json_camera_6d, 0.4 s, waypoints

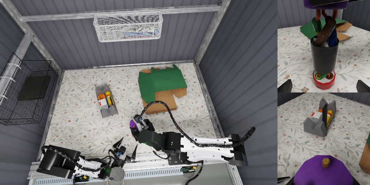R -15 173 778, -57 -29 77, 75 -57 34, 64. L -53 286 825, 44 -71 55, 90 37 -24, 88. Camera 962, -1 -51 -86
{"right": {"position": [-0.015, 0.173, 0.778], "rotation": [-0.340, -0.766, -0.546, 0.747, -0.572, 0.338], "gripper": 0.064}, "left": {"position": [-0.053, 0.286, 0.825], "rotation": [0.037, -0.596, -0.802, 0.898, 0.372, -0.235], "gripper": 0.088}}

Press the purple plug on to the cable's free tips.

{"right": {"position": [-0.015, 0.175, 0.782], "rotation": [-0.350, -0.764, -0.542, 0.747, -0.577, 0.331], "gripper": 0.022}, "left": {"position": [-0.053, 0.286, 0.825], "rotation": [0.037, -0.597, -0.802, 0.898, 0.372, -0.236], "gripper": 0.088}}
